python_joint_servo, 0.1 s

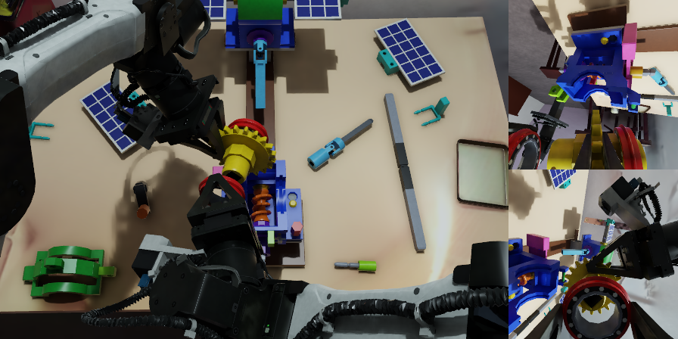R joints 75 108 49 17 59 -61, 242 37 259, 93 15 -34, 31 20 93, 61. L joints -26 130 104 -70 35 -103, 329 45 227, -34 -47 -82, 94 -24 -25, 10. Camera 12 -7 856, 41 0 -91, -1 -100 -1
right.servo_j([1.315, 1.879, 0.853, 0.305, 1.038, -1.072])
right.gripper.move(0.061)
left.servo_j([-0.452, 2.268, 1.812, -1.230, 0.605, -1.805])
left.gripper.move(0.010)

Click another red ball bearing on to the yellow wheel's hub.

right.servo_j([1.301, 1.904, 0.856, 0.298, 1.074, -1.069])
right.gripper.move(0.020)
left.gripper.move(0.000)
